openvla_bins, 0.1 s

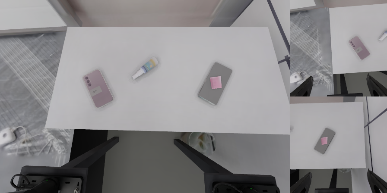R 364 -22 87, 3 -28 96, 100 3 -2, 92. L -327 -26 111, 6 -32 95, 100 9 -3, 90. Camera 553, -1 -21 -98

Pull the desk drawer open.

128 128 128 128 128 128 255 147 137 137 134 134 139 229
